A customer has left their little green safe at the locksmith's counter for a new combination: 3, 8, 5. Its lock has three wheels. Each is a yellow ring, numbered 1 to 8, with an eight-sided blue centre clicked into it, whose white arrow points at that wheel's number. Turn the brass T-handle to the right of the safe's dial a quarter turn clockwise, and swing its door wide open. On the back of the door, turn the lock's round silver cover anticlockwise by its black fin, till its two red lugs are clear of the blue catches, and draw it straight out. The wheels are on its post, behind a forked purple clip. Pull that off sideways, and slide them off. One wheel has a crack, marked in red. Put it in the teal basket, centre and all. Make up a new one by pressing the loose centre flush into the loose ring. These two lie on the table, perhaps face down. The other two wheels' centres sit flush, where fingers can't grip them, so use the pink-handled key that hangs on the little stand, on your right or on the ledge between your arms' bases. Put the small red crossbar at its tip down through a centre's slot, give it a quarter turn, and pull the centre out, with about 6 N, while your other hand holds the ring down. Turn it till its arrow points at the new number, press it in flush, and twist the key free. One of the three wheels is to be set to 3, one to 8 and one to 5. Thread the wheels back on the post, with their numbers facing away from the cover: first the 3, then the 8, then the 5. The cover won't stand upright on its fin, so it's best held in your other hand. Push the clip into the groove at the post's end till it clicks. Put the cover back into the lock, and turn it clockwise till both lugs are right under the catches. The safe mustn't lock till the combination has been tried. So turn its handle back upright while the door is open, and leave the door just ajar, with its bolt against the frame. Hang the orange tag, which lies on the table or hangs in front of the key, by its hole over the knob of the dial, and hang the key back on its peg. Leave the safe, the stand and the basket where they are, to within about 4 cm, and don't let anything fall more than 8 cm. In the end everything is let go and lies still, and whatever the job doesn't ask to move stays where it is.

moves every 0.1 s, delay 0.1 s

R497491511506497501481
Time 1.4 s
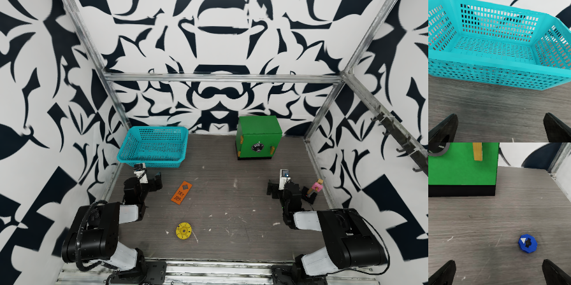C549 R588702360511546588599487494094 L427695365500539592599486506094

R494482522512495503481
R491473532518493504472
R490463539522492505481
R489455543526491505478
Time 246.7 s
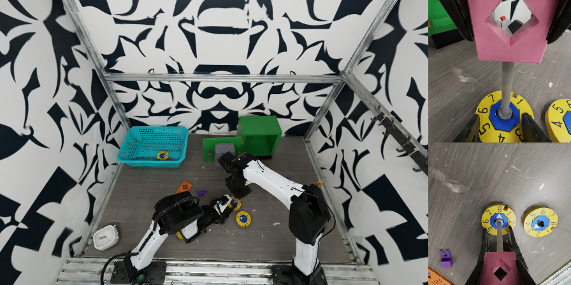C549 R529692335502600501554499416034 L528712335578522558560500420048

R501501498499503501490 L487554486487501517500
R501501498499502501490 L487554486487501517500
R501501498 L487554486487501517500
R501501498 L487554486487501517500
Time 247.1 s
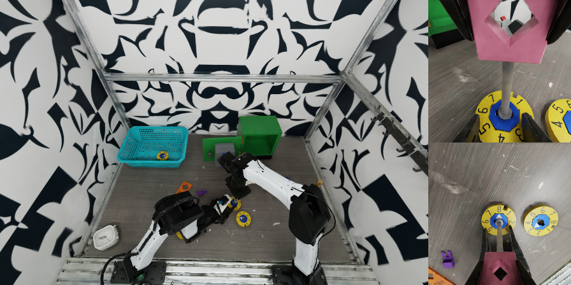C549 R529692335502600501552499415034 L528712335578522558560500420048

R501501498 L487554486487501517500
R500501498 L487554486487501517500
R500495499 L487554486487501517500
R500490500 L487554486487501517500
R500484500 L487554486487501517500
R500479501 L487554486487501517500
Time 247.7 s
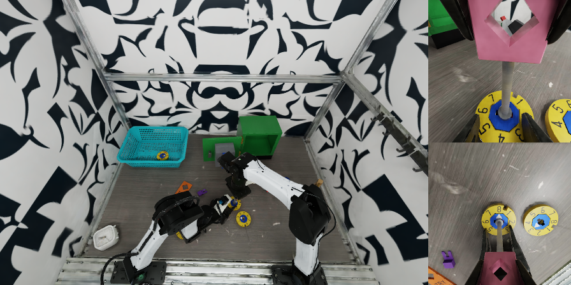C549 R529692335502600501552500415034 L528712335578522558560500420048

R503476501 L487554486487501517500
R506475501 L487554486487501517500
R526477498499499499490 L487554486487501517500
R543476496499496499490 L487554486487501517500
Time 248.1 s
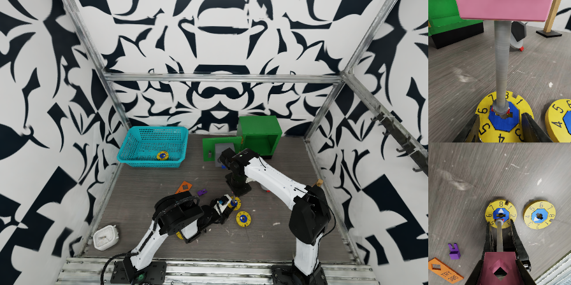C549 R529687336500600500551500414034 L528712335578522558560500420048

R558475493499494499490 L487554486487501517500
R565471490500491500490 L487554486487501517500
R565477489501488500490 L492540490490501513500
R565485488500485500490 L496527494494501508500
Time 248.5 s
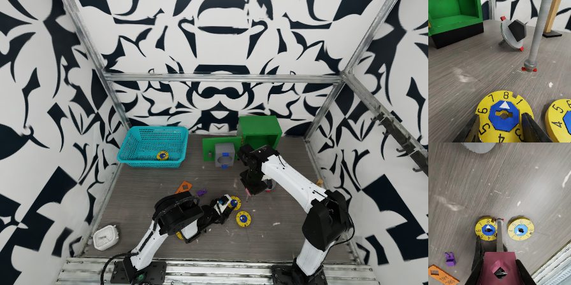C549 R548681335500600500552500415034 L528712335578522558560500420048

R564495489500483500490 L500514497497501504500
R563500490500481500490 L504502500500501500500
R561502492501480500490 L500492497
R560502495503480501490 L497482494
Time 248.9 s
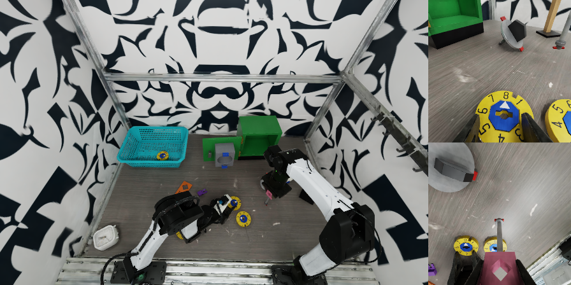C549 R570683331501600496560497420034 L528712335578522558560500420048

R559502497504479501490 L490475490497501503500
R560502497504479501490 L486469488496500504500
R560502498504478500490 L476477483489499511511
R560503498504478500490 L466492478482498519511
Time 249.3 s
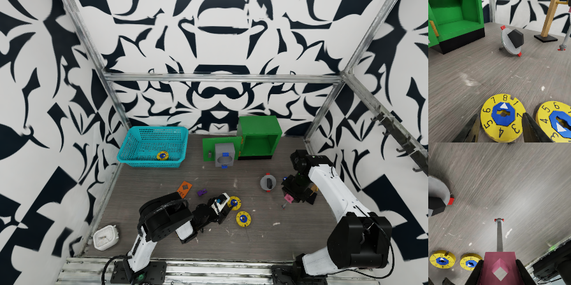C549 R591686328499600496569498427034 L524701332578525558560500420052

R556502501504478500490 L456506474476497526515
R552502503504479499490 L449517471472496530509
R541502511503482499490 L443528467468495534514
R533502518502486499490 L439533466466495536510
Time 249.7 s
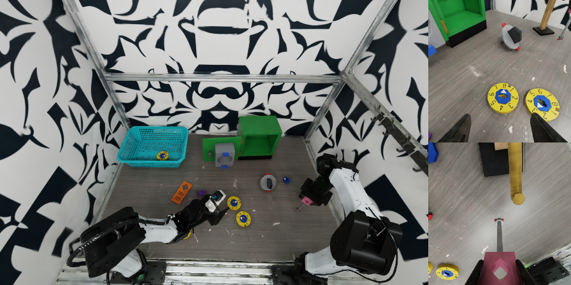C549 R608688326499600498577500437034 L513694326570548553561498421070

R526498526503490499490 L438527466466494536514
R524494531504493498490 L438520465467494534509
R516492523504495498490 L437516461467494534510
R510493514503496498490 L436512459467495533506
